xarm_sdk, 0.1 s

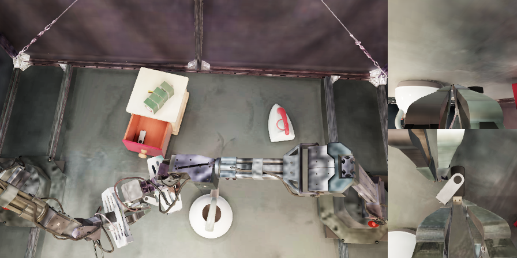R 2 90 52, -14 29 -95, 90 43 0, 11. L -41 119 45, 30 -64 -70, 90 43 -1, 0. Camera -161 -22 1037, 34 2 -94, 5 -100 0
right.set_servo_cartesian([1.9, 90.2, 52.0, 180.0, -18.6, 115.6])
right.set_gripper_position(151)
left.set_servo_cartesian([-40.9, 119.1, 45.1, -179.4, 45.4, 116.0])
left.set_gripper_position(0)

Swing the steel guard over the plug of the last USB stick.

right.set_servo_cartesian([2.6, 90.8, 37.3, 180.0, -18.6, 115.5])
right.set_gripper_position(0)
left.set_servo_cartesian([-61.9, 178.0, 58.7, -179.6, 45.5, 114.7])
